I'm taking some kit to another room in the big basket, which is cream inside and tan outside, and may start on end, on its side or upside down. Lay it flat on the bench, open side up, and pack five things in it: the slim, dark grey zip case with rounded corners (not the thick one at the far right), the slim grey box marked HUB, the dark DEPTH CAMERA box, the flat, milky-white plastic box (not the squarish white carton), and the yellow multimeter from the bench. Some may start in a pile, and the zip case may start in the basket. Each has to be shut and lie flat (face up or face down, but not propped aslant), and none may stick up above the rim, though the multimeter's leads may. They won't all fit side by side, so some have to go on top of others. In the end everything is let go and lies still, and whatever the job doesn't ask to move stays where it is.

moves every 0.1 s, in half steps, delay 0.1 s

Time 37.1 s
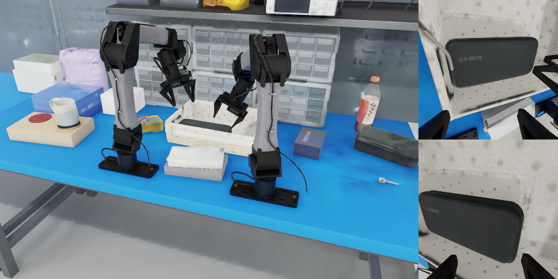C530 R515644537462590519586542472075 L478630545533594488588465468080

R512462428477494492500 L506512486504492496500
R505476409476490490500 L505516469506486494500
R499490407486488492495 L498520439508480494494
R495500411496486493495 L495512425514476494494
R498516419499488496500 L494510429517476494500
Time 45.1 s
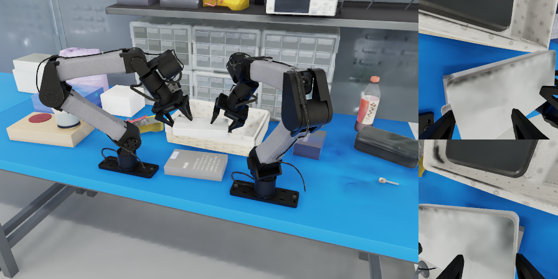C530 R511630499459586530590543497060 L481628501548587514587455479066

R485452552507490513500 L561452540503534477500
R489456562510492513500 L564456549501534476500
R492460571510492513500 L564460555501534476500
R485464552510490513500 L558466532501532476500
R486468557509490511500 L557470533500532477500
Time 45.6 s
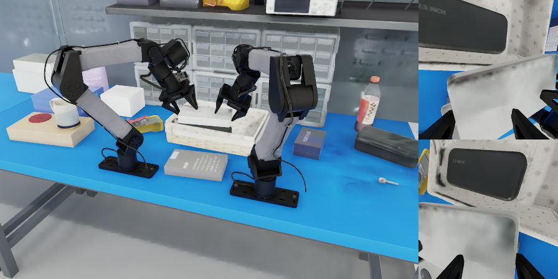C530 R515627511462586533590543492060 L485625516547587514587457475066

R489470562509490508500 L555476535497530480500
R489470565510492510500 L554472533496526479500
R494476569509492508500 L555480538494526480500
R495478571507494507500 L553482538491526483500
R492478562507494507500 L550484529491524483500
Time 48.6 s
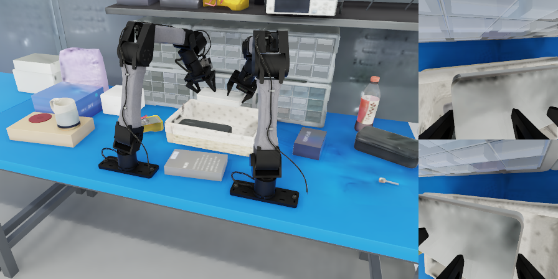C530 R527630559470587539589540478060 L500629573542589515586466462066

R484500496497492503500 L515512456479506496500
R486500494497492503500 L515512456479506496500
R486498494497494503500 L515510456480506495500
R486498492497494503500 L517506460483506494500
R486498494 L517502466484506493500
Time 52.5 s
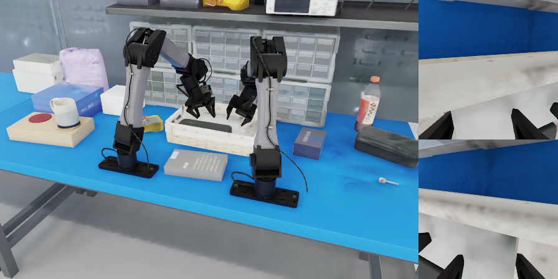C530 R527655558471589535590538479060 L499656569539592507587465465066

R482504504504498507500 L521498501504504490500
R482504504504498507500 L521498501504504490500
R482504504504498507500 L521500501504504490500
R482504504504498507500 L521498501504504490500
R482504504504498507500 L521498501504504490500
R482504504504496507500 L521498501504504490500
R482504504504498507500 L521498501504504490500
R482504504504498507500 L521498501504504490500
R482504504504498507500 L521498501504504490500
R482504504504498507500 L521498501504504490500
R482502504504498507500 L521498501504504490500
R482504504504498507500 L521498501504504490500
R507510496499502499500 L496506510506500500500
R534518488494510492500 L470512519507494507500
R532518487494508492500 L472512520507494507500
R531518488494508492500 L473512519507494507500
R531518488494508492500 L473512519507494507500
R531518488494508492500 L473512519507494507500
R530518487494508492500 L473512519507494507500
R530518487494508492500 L475512517507494507500
R530518487494508492500 L475512517507494507500
R527518487494508492500 L475508517507494507500
R523516488494508492500 L470488513504496507500
R521514490494506492500 L465470507503496508500
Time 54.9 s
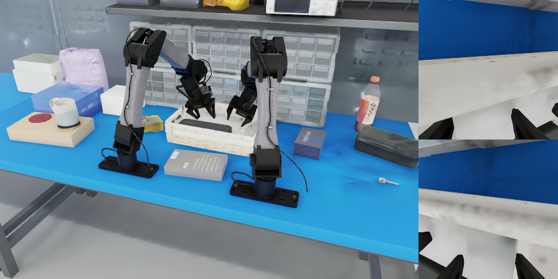C530 R528656557471589535590537478060 L499657569540591507587465465066

R513508498497506492500 L462444499500498508500
R501502504500506494500 L460418489497500509500
R486498509501504499500 L470390488500502506500
R475494514501502501500 L479374490503504500500
R472494517 L486390486
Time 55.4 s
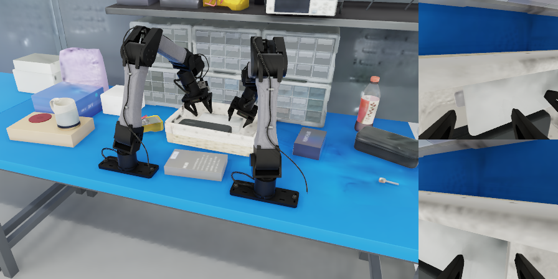C530 R529657557474590535591536477060 L496649569539592507587465466066

R462492522503500503500 L484406487501504499500
R458486529506502503500 L480418492500504500500
R451484533506502503500 L470438496
R445484536507502504500 L463452500
R445484536506502503500 L456466499
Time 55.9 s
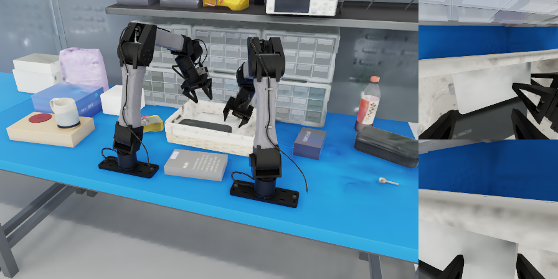C530 R524657559474590535591535477060 L496637571542590507586463464066

R448484533506502503500 L456464499
R448484530 L458462500
R449486526 L462462502
R465488519501500504500 L470462502
R477492512 L480464500506502503500
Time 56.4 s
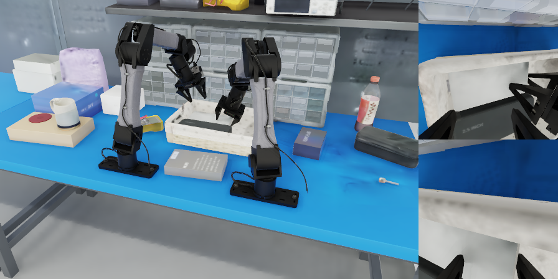C530 R516657561473590535591536478060 L490637572542591506586463465066

R496492496499498504500 L487466499506500503500
R506494483496496507500 L491468497
R521482476496496507500 L490468496
R535470470494494506500 L490468496
R538440467497496500500 L493468496504500501500
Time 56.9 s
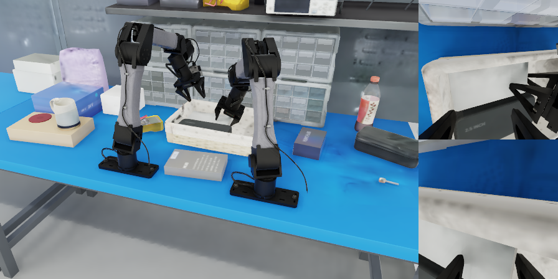C530 R517658561471589534590538478060 L489636573542591507586463464066

R534414466 L496470493506502500500
R512416470 L497470494
R504402476501492499500 L506472491506506497500
R503392483504490499500 L513474487506508494500
R506392486504492499500 L515476487506510494500
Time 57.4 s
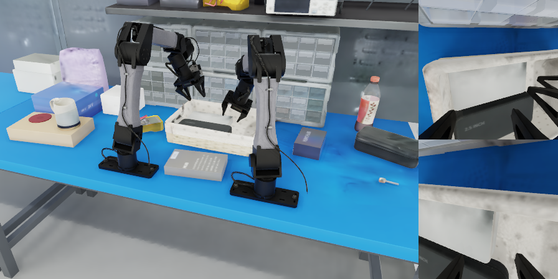C530 R523649557472590532591536478060 L489635573543590507585463464066

R524412467506482494493 L541476473507518490500
R538440447504472490493 L563476461508526486500
R549462442507466487488 L582472457511532480504
R549474442511464486491 L587470457513534479500
R545482446513462487500 L582470463513532479500
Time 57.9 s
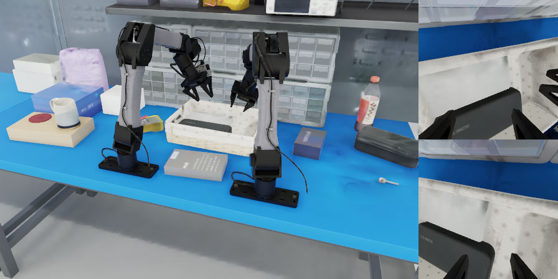C530 R531639554474590535594531489048 L499634567549587502578458453068

R541480450515462487491 L583468467514532480500
R539476457518462487492 L586466470514532480500
R538474459521462487500 L589464472513532479500
R538472459524464487491 L595466478514532477508
R536474457524464487491 L597474481513530479508
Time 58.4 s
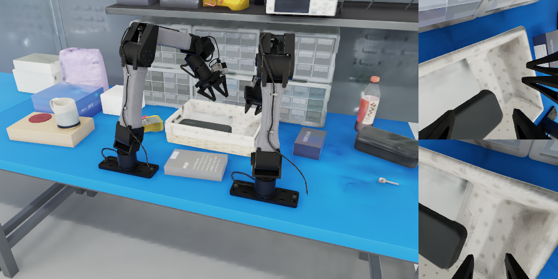C530 R542640545476590535597522508035 L515629559558581496561452437071

R536474460525464486495 L597488481510530482500
R534476463525466486491 L597492481507530482500
R534478463525466486492 L600492484508530480500
R532480462525466486500 L599490485508528480500
R518478476521474490500 L572492492508520486500
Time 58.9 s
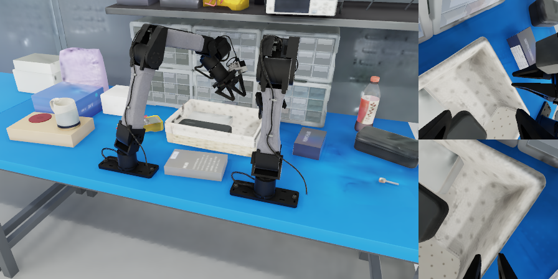C530 R552641536478589540596512525021 L533627554565575487544449426076

R514478477521474490492 L573494491508520486507
R517480474523472488492 L579496491510520484507
R525484463523472486495 L597498489510524482500
R517482474518478490500 L575500489508520486500
R511482477520476489494 L575502489510520484500
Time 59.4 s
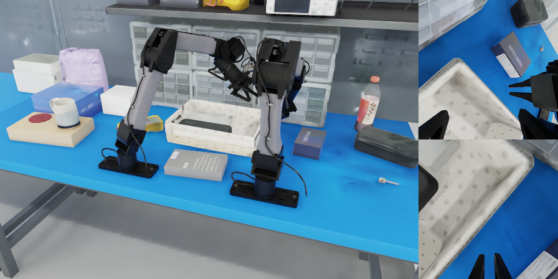C530 R560642529481588544593502536013 L547627550569570481530448420083

R513486476520474489495 L578502489508520483500
R522490463521472487500 L595502489511522480500
R513486476518476490500 L575506489510518484500
R510486479520474489500 L573510482510518484505
R510488476521472487500 L578510484510518482505
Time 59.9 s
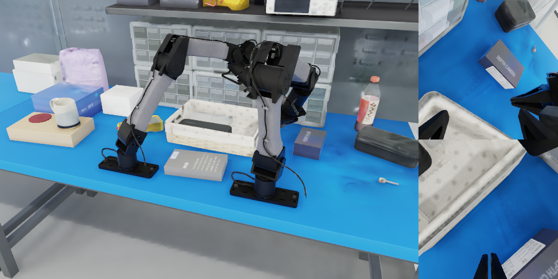C530 R566643522483586548589493545006 L560628547571566475517449416084

R517492466523472486500 L596510485514520477500
R508488477518478490500 L575510487511516483500
R505488480518474487494 L572514481511518483500
R508492477520472486494 L576512480513518479500
R514496466521470484500 L592514478514520474500
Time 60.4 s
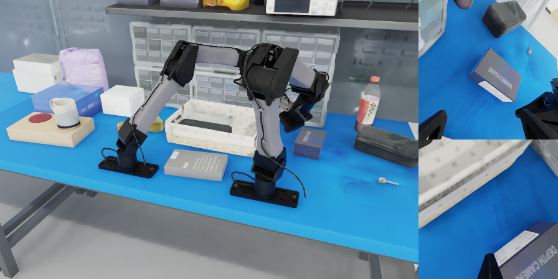C530 R571645516484584551582483554000 L573630543574561471505452412087

R505492477518476490500 L571516480511516480500
R503492480520474489500 L570520474513516479500
R505496477520472489500 L573520471514516477500
R514502466521472487500 L586518472517518472500
R504496479518476490500 L568516477514514477500
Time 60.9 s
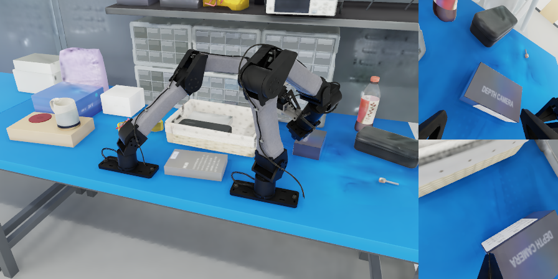C530 R577647509486582555575472560000 L586634538577554467491457410087

R497496483517476491500 L558518473513512482500
R496496484515480493500 L552516476511510483500
R498496482514484494500 L554512480511510480500
R497498483514486497500 L551518480511510483500
R494496489513486498500 L542520480510510484500
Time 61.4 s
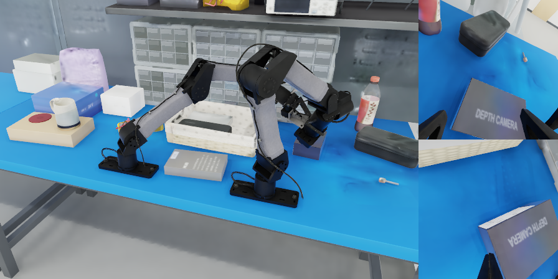C530 R582649504489580559567462564000 L595637533579549464482462409087

R489496494510488501500 L532514487508508486500
R489494497509492503500 L524516493506504491500
R490492499507494504500 L518516498506502494500
R494492497507498504500 L517520500
R497492497504500504500 L516526498504500499500
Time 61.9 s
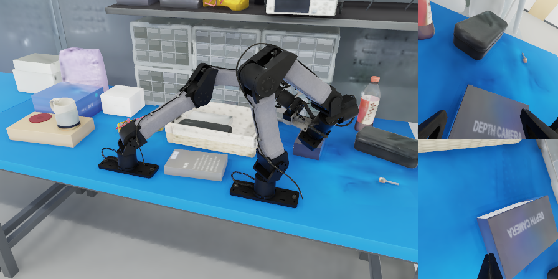C530 R584649501491579561562457565000 L598639531580547462478464409087

R499490499504500504500 L516530498503500500500
R497490500504500504500 L516528498
R496490501504500504500 L513524498
R493488504504498504500 L510520499
R492488506504498504500 L510518499
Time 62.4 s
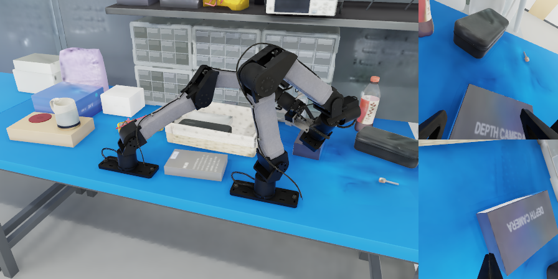C530 R585649500492579561563456564000 L599641531579548462478464409087

R492488506504498504500 L510518499
R492488506504498504500 L510518499
R492488506504498504500 L508516500
R493490504504498504500 L509508503
R494490503 L506500506
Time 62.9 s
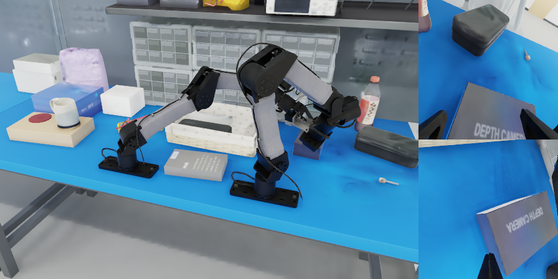C530 R585649501492578562563456564000 L599644530579548461478463410087

R494492503 L504494507
R494494500 L503494506
R496498499 L501496504
R496500499 L501498504
hold
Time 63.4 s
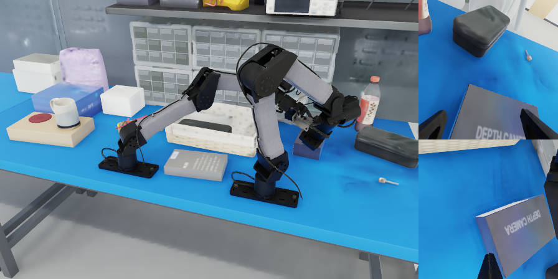C530 R584648501490577563563456564000 L600644530579548462478465409087

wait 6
L497504500
L497504500
R506514503 L501510496501500499500
R510530507501502496500 L506516491503500494500
R511548511 L506534486
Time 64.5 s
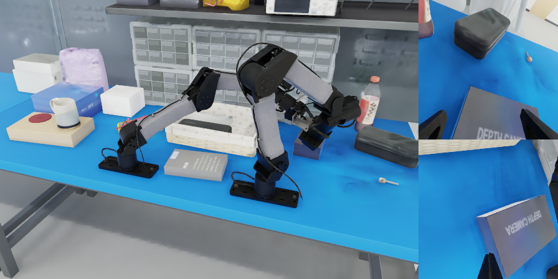C530 R584648501490577563563456564000 L601644531580547463478466409087

R511568514 L503544480
R510566515 L501526479
R513554518 L500510480501500493500
R521528521503504494500 L494496475499502496500
R524512524504504493500 L486502463494504503500
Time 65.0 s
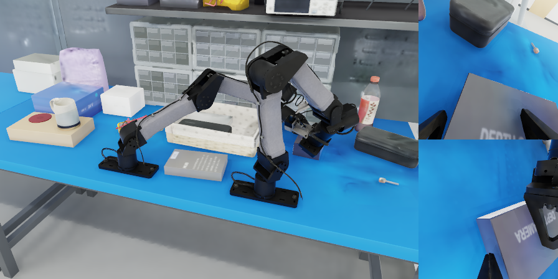C530 R586655503490577563562455564000 L600654528580546462476467409087

R517508517504504496500 L484504459492506509500
R516506513504502496500 L483506455490508513500
R514506511504502496500 L483506455490508513500
R514506511504502496500 L483506455490508513500
R514506511504502496500 L483506455490508513500
R514506511504502496500 L483506455490508513500
R514506511504502496500 L483506455490508513500
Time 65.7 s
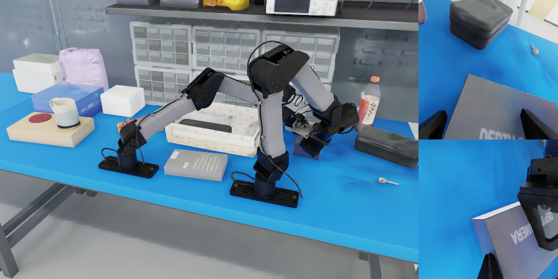C530 R586656504490576564562455564000 L600654528581545463476468408087

R514506511504502496500 L484506459490508513500
R514504511506502494500 L486504461490508510500
R516500513504502493500 L488504461490508510500
R514500511506500491500 L490504462490508510500
R514498511504500490500 L491504463490508507500
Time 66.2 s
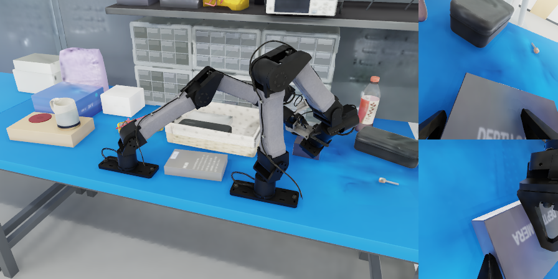C530 R586657504489576564564456563000 L599654528581546464477468408088

R514498511504500490500 L491504463490508507500
R514498511504500490500 L491504463490510507500
R510484510504500493500 L491486463490510507500
R506470508503500494500 L490468465489510509500
R501450507501500496500 L487446465489510509500
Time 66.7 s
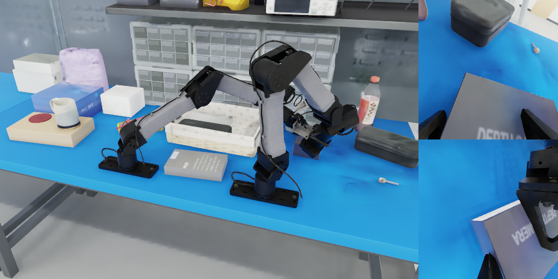C530 R586657504489577563564457563000 L599654528581547464478467408088

R496430507501500499500 L486424466489510506500
R493410510 L488400469492510500500
R494396514507496496500 L493380476496512493500
R489392517507494493500 L487368482499512490500
R482394519507490493500 L480360486499514490500
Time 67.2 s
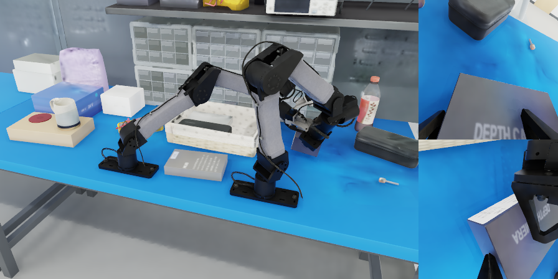C530 R585649503489580559566461565000 L595650527576554463482462409088

R472398517507488493500 L467356488499516490500
R470398519508488491500 L459352490500516489500
R465404519506488491500 L446358492500518492500
R463408520506490489500 L438362492500520492500
R463420523504490487500 L429372495500522492500
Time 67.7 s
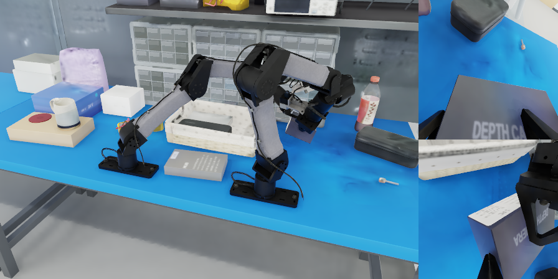C530 R579635505485581556560462571000 L588637529572559463484462409088

R461432523506492486500 L421382495499524493500
R465448530507494482500 L411406497496526496500
R471458536510496479500 L407424498494526500500
R490466530508502480500 L431432491494522494500
R496470533510506479500 L429436495494520494500
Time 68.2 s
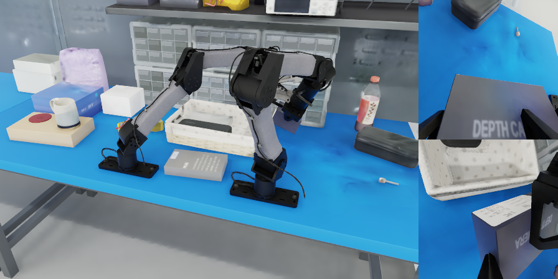C530 R566629509481583553551462578000 L574630533564565460482462409088

R493472538511508477500 L425440499497518494500
R479470550513508476500 L410444506496516496500
R476468558515508476500 L404446512494512497500
R478472565517514477500 L405450514496512496500
R481476568518518479500 L407454512496512496500
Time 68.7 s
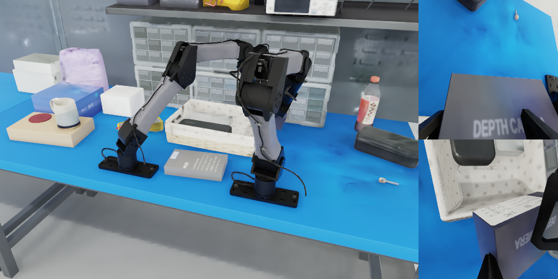C530 R554628513480586548545465582000 L561629537558570459480463409088

R479476572521520479500 L408458511494512497500
R479474575522522480500 L407460509496512499500
R478480577522522480500 L408466511496510499500
R474486578522522483500 L404474512493510501500
R475498577521522484500 L415482521497508500500
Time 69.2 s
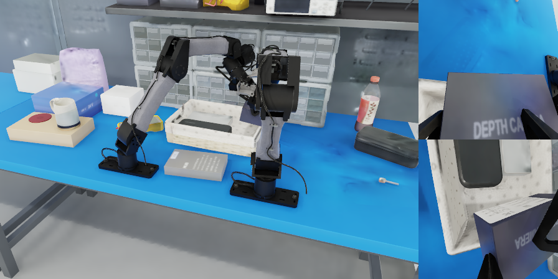C530 R539629518482588545541466584000 L545630542554573458477465409088

R478506574521520484500 L428486527501506496500
R498500562523520486500 L449480517501504493500
R506506557524516487500 L468488513503502491500
R513508552525514488500 L480494511503500489500
R517506551525512488500 L486492511503500489500
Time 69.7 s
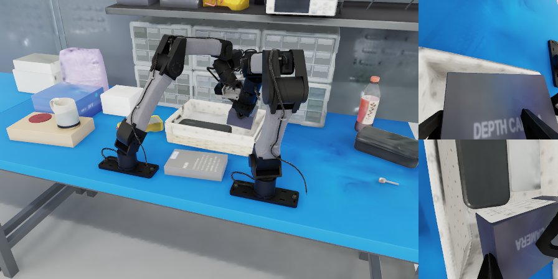C530 R528635522482589543540467585000 L536635546551574457475465410088

R523504551525512488500 L492492511501498490500
R529496551528512488500 L497488511500498489500
R530496546525512488500 L497490509499496490500
R532494545525512488500 L496488507497496492500
R530492544525510488500 L496486507497496492500
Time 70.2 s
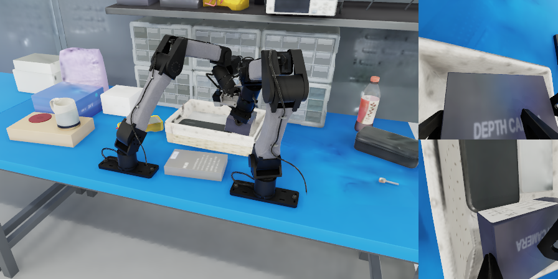C530 R527641522482589542540467586000 L535641546550575457474465410088

R530490544525510488500 L499482507497496492500
R527488541521510490500 L499478504496496493500
R524484535520508491500 L499474501494496492500
R523484531518508493500 L499472499493496493500
R523482531518508493500 L499472499493496493500
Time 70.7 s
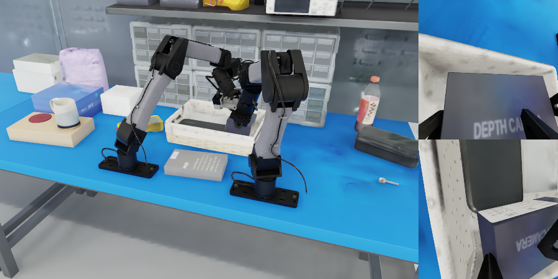C530 R527643522482589542540467586000 L535643546551575457474465410088

R524482532520508491500 L497470500493496493500
R524482532520508491500 L497468500494496492500
R526480534520508491500 L497468500494496492500
R524480535520508491500 L499468501494496492500
R524478535520508491500 L501466501494496492500
R523478534520508491500 L500470500494498492500
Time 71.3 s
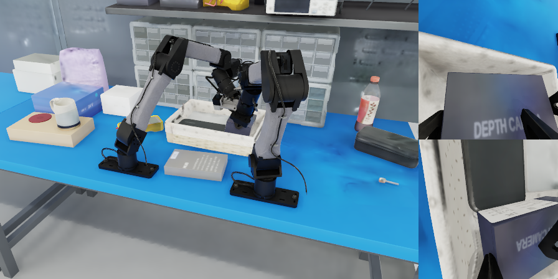C530 R527644521482589542540468586000 L535643546551574457474465410088

R521478532520508491500 L500476497493498493500
R519480530518506493500 L500484494493500496500
R514478528517504494500 L501490490493500499500
R510480527516502496500 L501494487494502500500
R504482524513502498500 L500498486494502503500
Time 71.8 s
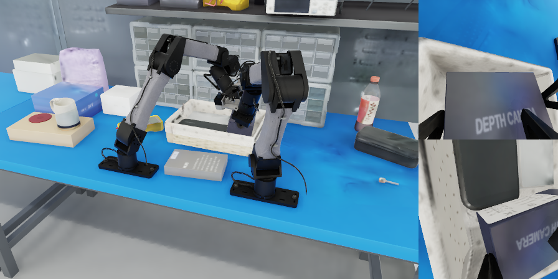C530 R529644523485588545541464584000 L535639548555572458474467409088

R503482523513502498500 L498500484493502504500
R503482523513502498500 L498500484493502504500
R502482521511502500500 L497502483493502504500
R500484520511500500500 L496504482492502506500
R500484520510500501500 L496506482492502506500
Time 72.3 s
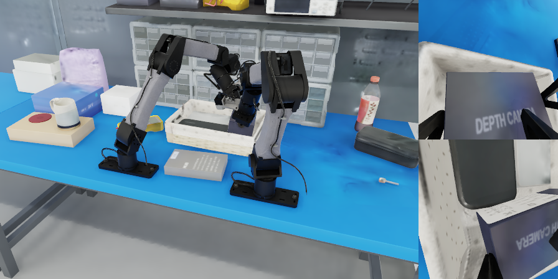C530 R530643523486588546541463583000 L535638548556572459474468409088

R500484520510500501500 L496506482492502506500
R497484520510502501500 L496506482492502506500
R497484520510502501500 L496506482492502506500
R497484520510502501500 L494506480492502506500
R497484520510502501500 L496506482492502506500
R497484520510500501500 L496506482492502506500
R497484520510502501500 L496506482492502506500
R497484520510502501500 L494506480492502506500
R504482516506498494500 L510500476490500496500
R514478511504496487500 L525494469489500486500
R516478507501494484500 L532494464489500480500
R516476504498492484500 L536494460490502479500
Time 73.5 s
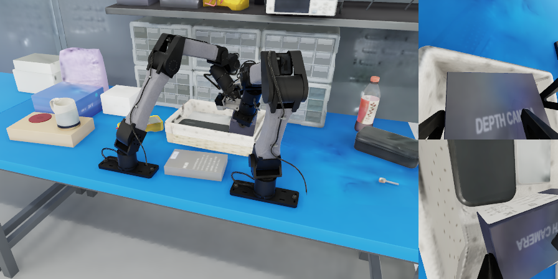C530 R531644523489588546539461584000 L537638548559570459474469409088

R506474508500494492500 L528504463491502486500
R497472514504496499500 L518514470496504493500
R496476513 L511516472494504497500
R496476513 L508518472493504501500
R496476513 L508518472493504501500
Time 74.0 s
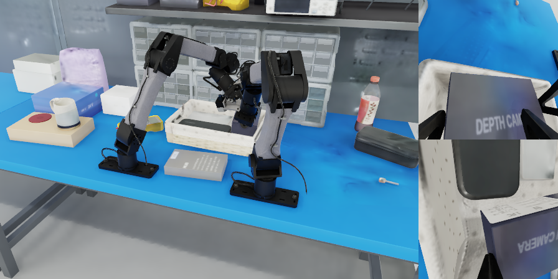C530 R533644522491589544536461585000 L539636547565565460473471408088

R496476513 L508516472494506503500
R496488518 L510534476496506501500
R496502521507498501500 L511552477496506501500
R496518521507498501500 L510570479496506501500
R496534524507498501500 L510582479494506503500
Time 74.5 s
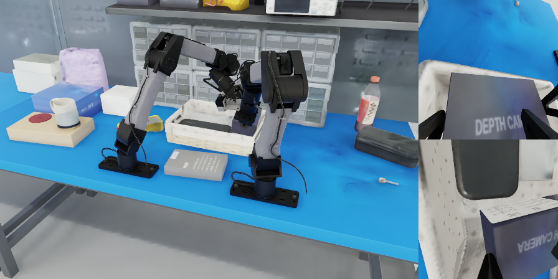C530 R533643522491589545535461585000 L540638547566564460472472408088

R496546521507500501500 L508586477493504504500
R497550517 L505588474492504506500
R497536514 L504580473490504507500
R497520514504500501500 L504566473489504509500
R499510513 L504554473487506510500
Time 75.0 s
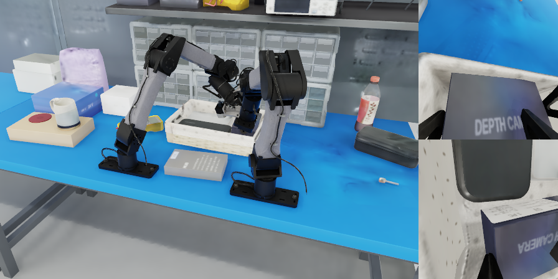C530 R533650523491589545535461585000 L540643547567563462472475408088

R497508511 L504554473486506511500
R499506510 L503554472486506511500
R499506510 L503554472486506511500
R499506510 L503554472486506511500
R496512501501500501500 L503552477486504511500
R496514496 L503550480486504511500
R496518490499502501500 L504548482486504511500
R494520483 L504548484486504511500
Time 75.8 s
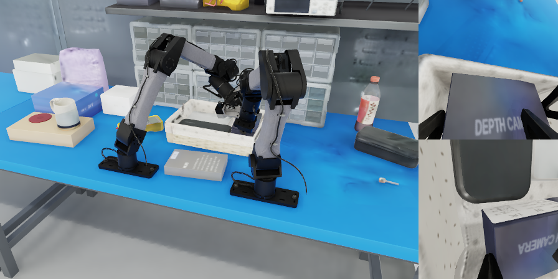C530 R533650523491589545535460585000 L540643547568563462471475407088

R493520479496502501500 L503550486487504513500
R493518479494502503500 L501552487489504511500
R490512476494500503500 L503554491492504511500
R488510475493498504500 L507556499496502510500
R488510475493498504500 L506556497496502510500
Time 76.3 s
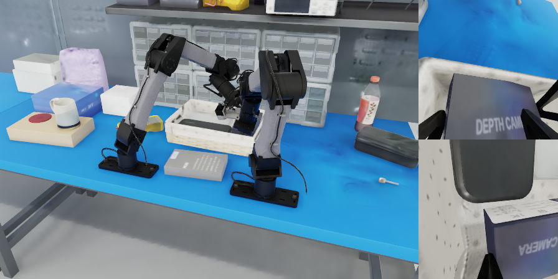C530 R533651523492588546535459585000 L541642547568562461471473408088

R488512475493498504500 L506558497496502510500
R488510475493498504500 L504558499496502510500
R488512475493498504500 L504558499496502510500
R488512475493498504500 L504558499496502510500
R491514477492500503500 L506558500497502509500
